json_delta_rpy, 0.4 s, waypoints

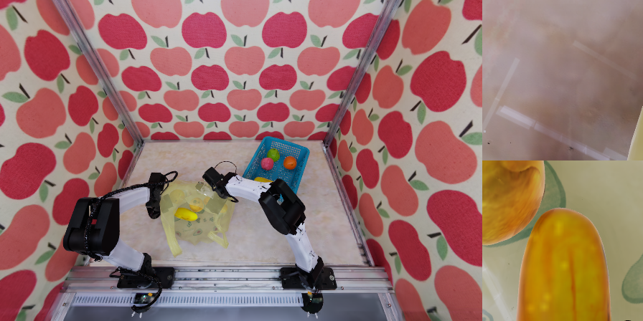R 299 63 46, 13 29 -95, 91 -42 0, 77. L 276 310 19, 17 8 -98, 49 -87 1, 5. Camera -129 -59 879, 64 1 -77, 0 -100 -1

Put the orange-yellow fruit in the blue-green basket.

{"right": {"position": {"x": 3.3, "y": 8.0, "z": -18.6}, "rotation": {"roll": 0.3, "pitch": -0.4, "yaw": -0.1}}, "left": {"grip": 0.02}}
